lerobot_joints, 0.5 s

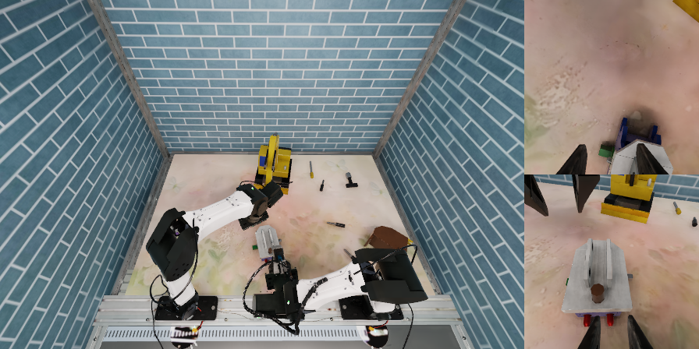R joints 93 103 51 -28 65 74, 138 2 89, 90 11 -42, 16 -98 8, 26. L joints -45 100 77 -61 -19 -71, 279 103 117, 31 15 -94, 46 -89 0, 45. Camera -130 62 874, 64 -1 -77, 0 -100 1
{"right_j1.pos": 93.0, "right_j2.pos": 103.0, "right_j3.pos": 50.5, "right_j4.pos": -27.9, "right_j5.pos": 65.1, "right_j6.pos": 74.4, "right_grip.pos": 28, "left_j1.pos": -45.2, "left_j2.pos": 99.9, "left_j3.pos": 77.1, "left_j4.pos": -60.9, "left_j5.pos": -19.3, "left_j6.pos": -71.5, "left_grip.pos": 49}

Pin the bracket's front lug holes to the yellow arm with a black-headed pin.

{"right_j1.pos": 79.9, "right_j2.pos": 92.2, "right_j3.pos": 44.7, "right_j4.pos": -23.0, "right_j5.pos": 60.4, "right_j6.pos": 67.3, "right_grip.pos": 29, "left_j1.pos": -45.2, "left_j2.pos": 99.9, "left_j3.pos": 77.1, "left_j4.pos": -60.9, "left_j5.pos": -19.3, "left_j6.pos": -71.5, "left_grip.pos": 49}
